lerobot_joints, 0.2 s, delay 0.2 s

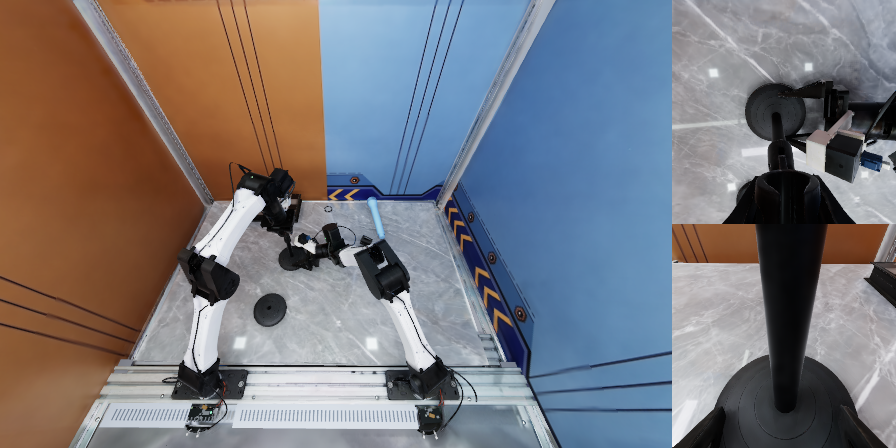R joints 31 142 89 22 -55 -27, 422 101 28, 1 95 -31, 100 -1 1, 79. L joints -24 132 144 -93 1 -20, 424 119 185, 15 -8 -99, -6 -100 8, 36. Camera -56 -62 796, 64 0 -77, 0 -100 0
{"right_j1.pos": 30.5, "right_j2.pos": 142.1, "right_j3.pos": 88.8, "right_j4.pos": 21.9, "right_j5.pos": -54.6, "right_j6.pos": -26.9, "right_grip.pos": 84, "left_j1.pos": -23.8, "left_j2.pos": 132.2, "left_j3.pos": 144.0, "left_j4.pos": -92.6, "left_j5.pos": 1.5, "left_j6.pos": -19.7, "left_grip.pos": 39}

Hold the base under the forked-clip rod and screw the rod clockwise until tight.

{"right_j1.pos": 30.6, "right_j2.pos": 143.3, "right_j3.pos": 88.7, "right_j4.pos": 21.0, "right_j5.pos": -53.9, "right_j6.pos": -27.2, "right_grip.pos": 85, "left_j1.pos": -23.9, "left_j2.pos": 133.3, "left_j3.pos": 145.5, "left_j4.pos": -93.3, "left_j5.pos": 0.9, "left_j6.pos": -18.9, "left_grip.pos": 38}
